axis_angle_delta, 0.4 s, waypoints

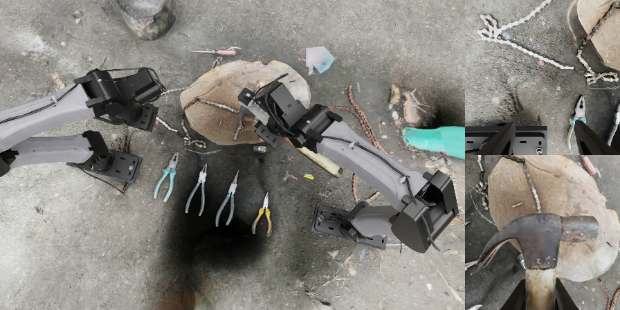R 197 -60 150, 28 35 -89, 92 -38 14, 28. L 129 269 109, 13 0 -99, -1 -100 0, 63. Camera -97 -49 979, 21 6 -98, 26 -97 0

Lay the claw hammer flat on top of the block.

right position: 5.0 3.5 3.3; rotation: 0.27 -0.07 0.96 14.6; gripper: 0.0
left position: 0.0 0.0 0.0; rotation: 0.93 0.23 -0.28 0.1; gripper: 6.4
